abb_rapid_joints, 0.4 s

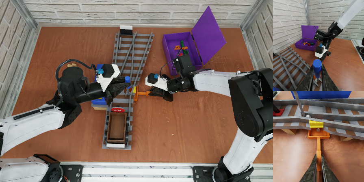R joints 20 111 59 -12 -46 -58, 328 -58 22, 3 77 -64, 100 -4 0, 11. L joints -26 82 31 37 40 10, 297 43 171, 39 -90 -18, -92 -40 0, 17. Camera -6 6 716, 44 0 -90, 1 -100 0
T_ROB_R: MoveAbsJ [20.3,111.3,58.7,-12.4,-45.8,-57.9], vmax, fine, tool0;
T_ROB_R: g_MoveTo 10.7;
T_ROB_L: MoveAbsJ [-25.7,82.1,31.0,37.2,39.6,10.4], vmax, fine, tool0;
T_ROB_L: g_MoveTo 16.9;

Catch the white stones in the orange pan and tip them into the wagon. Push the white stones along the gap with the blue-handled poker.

T_ROB_R: g_MoveTo 0.0;
T_ROB_L: MoveAbsJ [-25.1,85.3,35.2,35.7,39.6,10.8], vmax, fine, tool0;
T_ROB_L: g_MoveTo 0.0;
